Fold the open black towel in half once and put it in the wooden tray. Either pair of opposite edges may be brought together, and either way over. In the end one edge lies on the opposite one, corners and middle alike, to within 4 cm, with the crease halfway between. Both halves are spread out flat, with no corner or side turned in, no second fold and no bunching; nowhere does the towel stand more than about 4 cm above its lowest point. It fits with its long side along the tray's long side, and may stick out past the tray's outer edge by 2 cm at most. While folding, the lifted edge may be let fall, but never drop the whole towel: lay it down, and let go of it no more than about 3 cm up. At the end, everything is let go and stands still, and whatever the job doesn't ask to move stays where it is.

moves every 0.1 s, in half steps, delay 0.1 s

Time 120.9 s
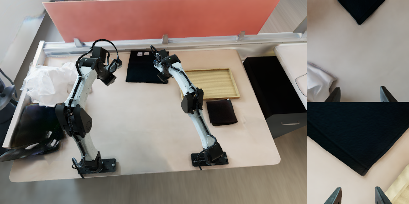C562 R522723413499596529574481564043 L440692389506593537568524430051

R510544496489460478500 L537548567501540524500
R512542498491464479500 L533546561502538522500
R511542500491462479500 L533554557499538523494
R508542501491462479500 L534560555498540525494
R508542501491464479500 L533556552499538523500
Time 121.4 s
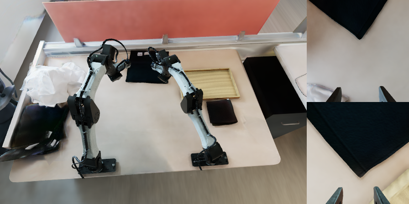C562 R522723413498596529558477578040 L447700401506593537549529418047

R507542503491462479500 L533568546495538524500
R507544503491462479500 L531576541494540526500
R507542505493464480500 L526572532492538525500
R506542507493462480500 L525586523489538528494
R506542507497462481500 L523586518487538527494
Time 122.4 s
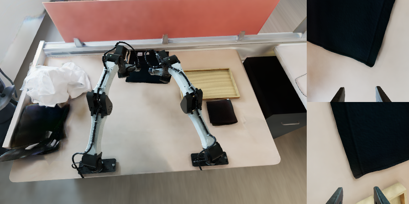C562 R522725413498596528525473593040 L456716417506593536515535408040

R506538507499498493500 L497522486492506510500
R505534504499498493500 L499518487493504508500
R505520504 L502514490493504506500
R502504505 L501512492496502505500
R500496504 L502512496
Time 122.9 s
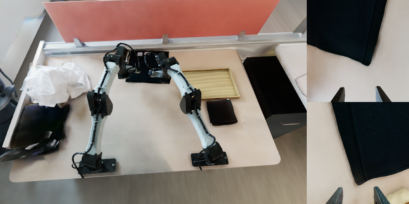C562 R522730413501597526523474594040 L456718415503594534511533406040

R499494502 L499510497
R500496500 L497504501
R500496500
R500496500
R500496500 L500496504
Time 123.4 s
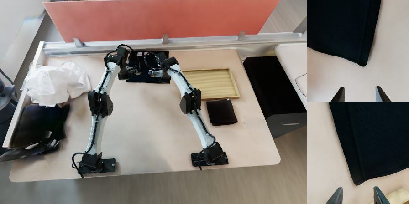C562 R522730413501596527523473594040 L456720414502595532510531406040

R500496500 L500492506
R498496499 L500492506
L500492506
L500490506
L500486506
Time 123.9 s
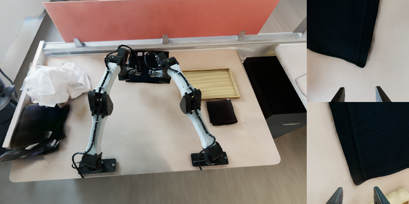C562 R522730413501596527523473594040 L456721414502595531510531405040

L500486504
L500486504
L501486503
L501488503
R498506499500496500500 L504514510501508503500
R497514501499492497500 L506536518500514504500
R497516501499492497500 L505546519498516504500
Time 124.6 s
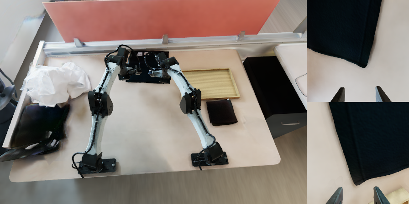C562 R522730414501596527522473594040 L456720415502594533509533406040

R497526501497490497500 L505576515493518508500
R497532501497488497500 L503594508488518508500
R497536503497488497500 L504592502486516507500
R497538501495490496500 L502576501489514506500
R497540501495490496500 L504566502491512505500
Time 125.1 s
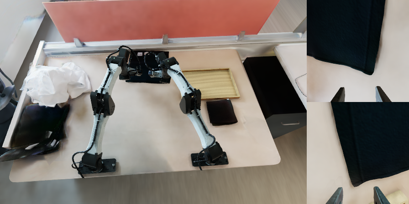C562 R522730414501596528517473595040 L457725418502594534500534406040

R497538501495490496500 L504560502492512503500
R497538501495492496500 L504560502492510503500
R498538499495492496500 L504566500490510503500
R500542500495492496500 L505570498490510503500
R501546498493490495500 L503568497490510503500
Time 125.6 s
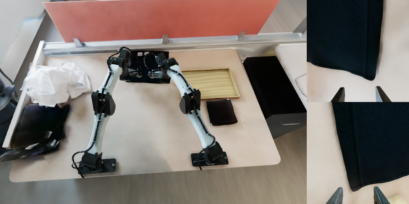C562 R522732415501596528513472595040 L457728419502594534495534406040

R501544498493492495500 L502560494490508503500
R502538496493494495500 L503552493490506503500
R502534496494496498500 L504552491488504502500
R502532496494498498500 L502552490488504502500
R502532494494498498500 L500552489488502502500
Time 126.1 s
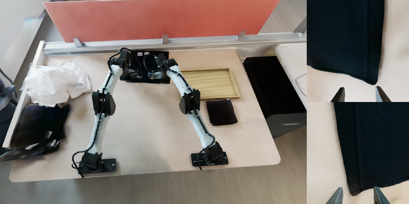C562 R521734415501596528510472595040 L457730420502594535493535407040

R500532494493498497500 L499554482485502500500
R500530494494498498500 L501548483487502501500
R500522494 L501540483488502502500
R502514496 L502524486491502501500
R502508496 L501510492
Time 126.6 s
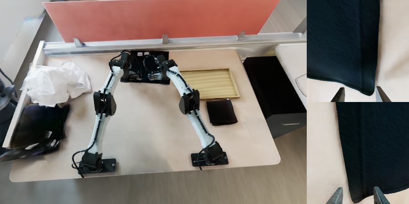C562 R522737415501596527509473596040 L457736419501595531491531405040

R500504496 L501496498
R500504496 L502494501
R502502496 L504494502
R502502496 L504494502
R502502494 L501494503
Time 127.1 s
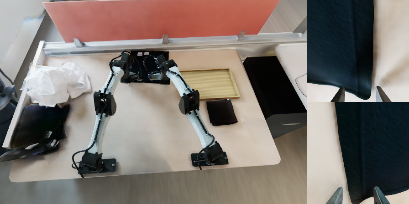C562 R521737416501596528509472596040 L457737419502595530491530405040

R503502493 L501494503
R503502493 L499496502
R503502493 L501500498
R505502493 L499504497
R505502493 L501504498
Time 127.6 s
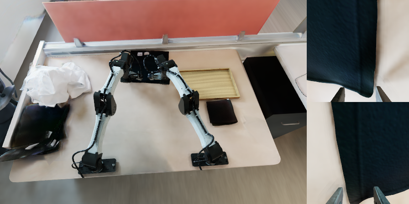C562 R521737416501596528509472596040 L458736419502595531491531405040

R503502493 L499504497
R502502494
R502502496
R502502496
R502502496
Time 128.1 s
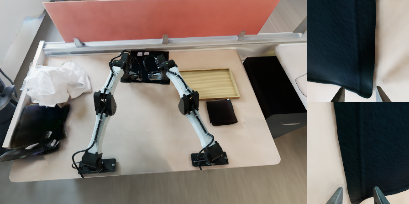C562 R521737416501596528509472596039 L457736419502595530491530405040

R502502496
R502502496
R502502496 L499492502
R502502496 L499490502
L501490503
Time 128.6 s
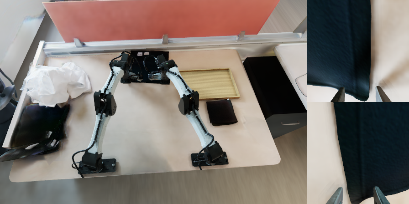C562 R521737416501596528509472596039 L457738418502596529491529405040

R502500494496500498493 L500484500503500499493
R502500490496500498493 L500480496501500498493
R500498489 L500476496
R499498491497500501492 L502474496501500498492
R499498491497500501492 L502476494501500498492
R497498497499500502489 L502476496503500499489
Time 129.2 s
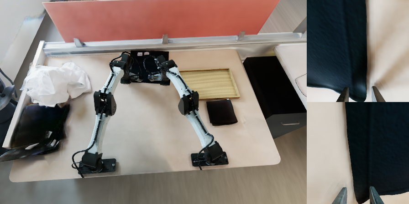C562 R522738413502597524508476597027 L457738417502596527491527404027

R495498502503500503492 L501478498503500499492
R493498506505500504489 L502476501505500498489
R492500510505500504492 L500478504505500498493
R493500508505500504493 L502478505505500498493
R493500508 L501478507505500498500
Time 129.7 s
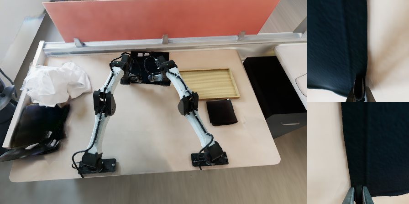C562 R522738412503597523508477597011 L457739416501597526491526404011

R493500508505500504490 L502478505505500498490
R493500508505500504491 L504478506505500498491
R493500508505500504492 L502480505505500498492
R492500510 L502480505505500498492
R493500508 L502480505505500498492
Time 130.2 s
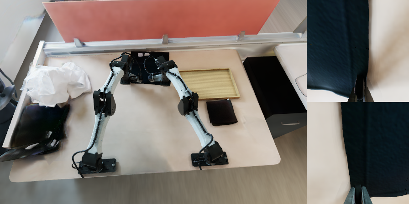C562 R522738412503597523508477597009 L457739416501597526491526404009

R493500508 L503482503
R494500508 L503482503
R493500508 L501484503
R494500508 L501488503
R493500506 L502492501
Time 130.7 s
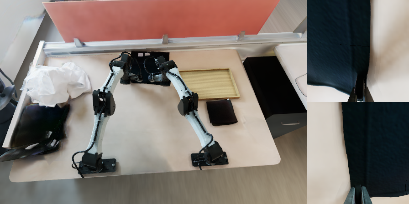C562 R522738412503597523508477597009 L457737416502596527491527404009

R496500505 L502496501
R496500505
R496500505
R496500505
R496500505
R496500505
R496500505
R496500505
R496500505
R497486503 L500486496
R498472499 L498474488503500499492
R500452496 L495454481504500500492
R502434494 L494440478507500499492
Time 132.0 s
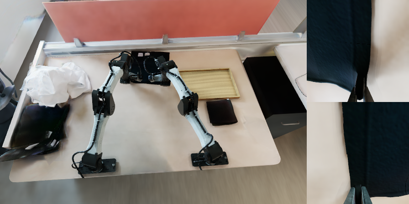C562 R522738412502597523508477597009 L457735416502596529492529405009

R502436494 L494456482
R504436495 L494486489
R507438499507502499492 L492514494498500506492
R510438497505502498492 L492526494495500507492
R510438497505502498492 L492524494495500507492
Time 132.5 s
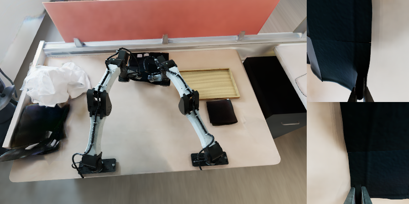C562 R521738412501598521508479597009 L457726414505594532492533406009

R510438497505502498492 L491520496497500507492
R509438499507502499492 L490520498497500507492
R508442501507502499492 L490518498497500507492
R506448502507502499492 L491512501500500506492
R506464500 L493512501
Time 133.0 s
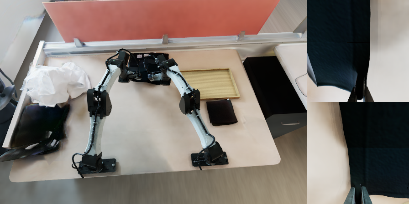C562 R521734412500597522508478597009 L457727413505595531492532405009

R507484499 L495512502
R508502497 L496510500
R508508497498502495492 L497510501
R507506499 L498510499
R504504500 L498508499
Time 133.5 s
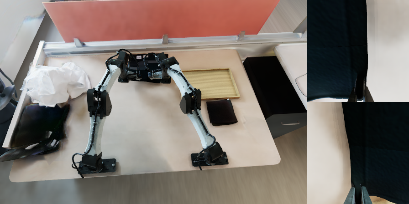C562 R522730412500597524509476597009 L456727413503595532491532406009

R504504502 L498510499
R504504502 L501510498
R502504501 L501510498
L499508497
L498508499
